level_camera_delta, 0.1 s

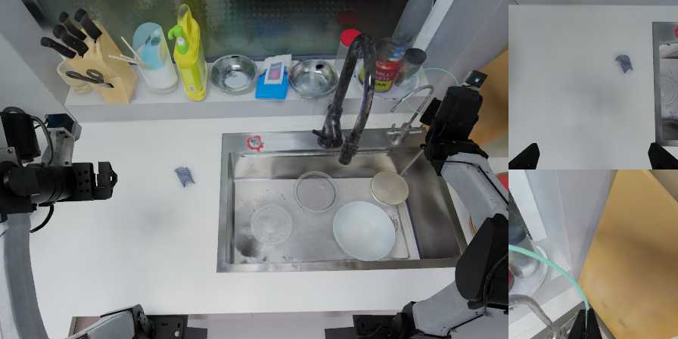R 481 632 505, 54 36 76, 82 -2 -58, 3. L -335 549 269, 0 87 49, 100 -1 2, 95. Camera 861, -2 89 46, 100 2 0

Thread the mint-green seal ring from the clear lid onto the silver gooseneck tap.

R500500500500500500497 L500500500
